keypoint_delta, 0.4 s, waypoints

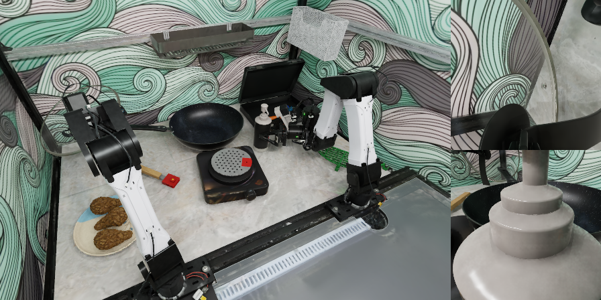R 146 580 807, -98 8 19, 19 -1 98, 63. L -462 498 727, -40 49 77, 45 84 -30, 6. Camera 665, 0 64 77, 100 1 0

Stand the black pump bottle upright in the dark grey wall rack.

R500500500508500540492500460 L496519504493490503500501499
